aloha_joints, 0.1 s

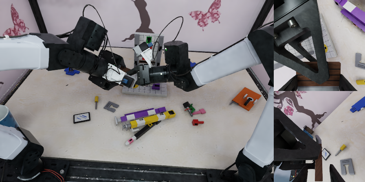R joints 37 101 47 33 -50 29, 271 59 159, 3 98 -22, 71 -17 -68, 37. L joints -37 69 48 -22 3 86, 275 82 171, 55 -48 -68, -58 37 -73, 65. Camera -193 5 543, 72 2 -69, 5 -100 3
[-0.646, 1.198, 0.840, -0.386, 0.051, 1.505, 0.70, 0.640, 1.754, 0.826, 0.579, -0.867, 0.506, 0.39]

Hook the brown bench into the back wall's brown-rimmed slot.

[-0.646, 1.199, 0.840, -0.386, 0.051, 1.505, 0.26, 0.639, 1.751, 0.830, 0.580, -0.851, 0.498, 0.38]
